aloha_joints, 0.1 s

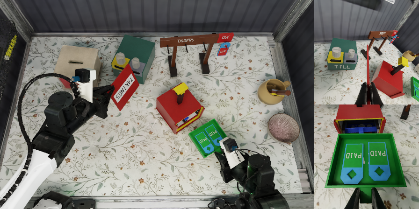R joints 9 9 12 -41 -15 -12, 175 -227 95, 70 39 -59, 49 -87 0, 15. L joints -19 64 42 5 17 -15, 346 138 254, 77 -57 -29, -47 -82 33, 4. Camera 1 2 928, 40 -1 -92, -1 -100 1
[-0.332, 1.124, 0.736, 0.084, 0.293, -0.263, 0.04, 0.162, 0.150, 0.204, -0.711, -0.256, -0.204, 0.17]

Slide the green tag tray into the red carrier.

[-0.332, 1.124, 0.736, 0.084, 0.293, -0.263, 0.00, 0.100, 0.166, 0.167, -0.689, -0.368, -0.286, 0.00]
